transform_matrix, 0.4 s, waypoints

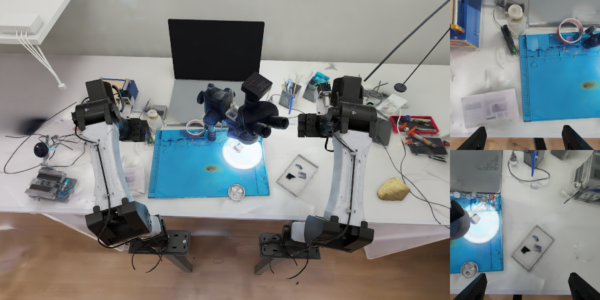R 286 -263 328, 52 0 -85, 1 -100 1, 85. L 273 303 287, 43 1 -90, 2 -100 0, 77. Camera -171 4 928, 52 1 -85, 3 -100 1
right matrix: 0.851 0.010 0.524 0.286 0.012 -1.000 0.001 -0.263 0.524 0.006 -0.852 0.328; gripper: 0.085
left matrix: 0.902 0.020 0.430 0.273 0.018 -1.000 0.008 0.303 0.431 0.000 -0.903 0.287; gripper: 0.077

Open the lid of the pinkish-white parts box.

right matrix: 0.643 0.034 0.765 0.287 0.039 -0.999 0.012 -0.182 0.765 0.022 -0.644 0.424; gripper: 0.063
left matrix: 0.952 0.048 0.302 0.242 0.066 -0.997 -0.048 0.393 0.298 0.065 -0.952 0.213; gripper: 0.032
